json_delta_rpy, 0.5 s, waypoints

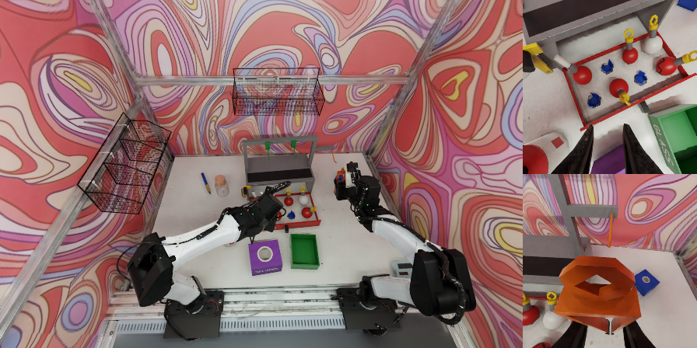R 400 -266 191, 91 12 -39, 13 -99 0, 34. L 265 46 158, 59 -22 -77, -36 -93 0, 33. Camera -140 69 891, 64 -1 -77, -2 -100 -1

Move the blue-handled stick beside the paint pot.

{"right": {"position": {"x": 0.1, "y": 0.0, "z": -0.3}, "grip": 0.47}, "left": {"position": {"x": 47.4, "y": 48.7, "z": 34.2}, "rotation": {"roll": 0.0, "pitch": 2.3, "yaw": 7.6}, "grip": 0.36}}
